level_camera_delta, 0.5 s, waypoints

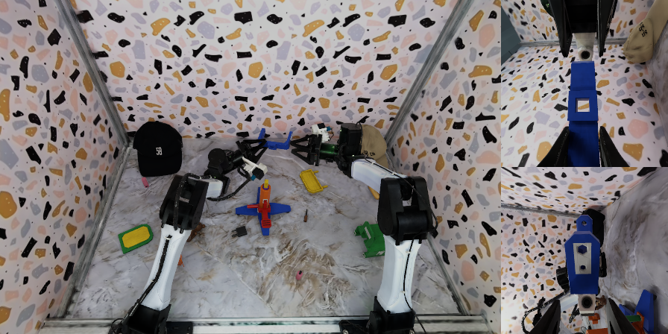R 171 671 669, -93 16 33, 21 97 11, 43. L 65 692 702, 87 -26 42, 23 97 12, 28. Camera 867, 2 76 65, 100 -3 0

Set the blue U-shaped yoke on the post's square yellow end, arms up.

R460509514500502499501 L500500500500500500487
